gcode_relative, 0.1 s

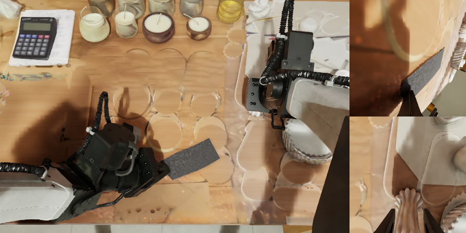R 380 -267 61, 48 -6 -88, -13 -99 0, 39. L 222 -40 12, 28 -68 -68, 26 -63 73, 0. Camera 34 -65 626, 47 0 -88, 0 -100 0

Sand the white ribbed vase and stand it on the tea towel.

T1 G91 G1 X0.0 Y0.0 Z0.0 A0.0 B0.0 C0.0 S26.5
T2 G91 G1 X0.0 Y0.0 Z0.0 A0.0 B0.0 C0.0 S0.4
